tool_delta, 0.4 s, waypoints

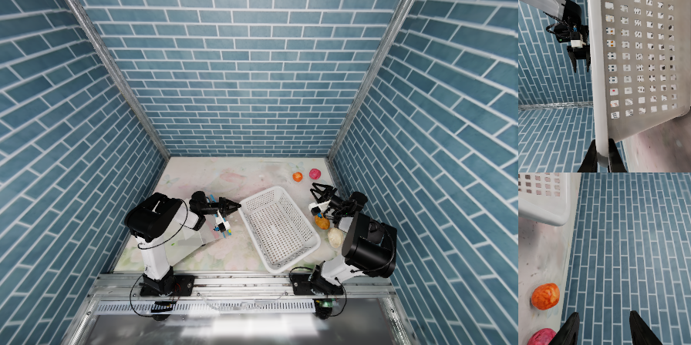R 265 623 423, -70 3 72, -4 -100 1, 45. L -96 696 361, 99 6 10, -6 100 1, 10. Camera 801, 0 77 64, 100 -1 0

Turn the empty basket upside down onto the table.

R500500501500501500499 L476502491499496501490
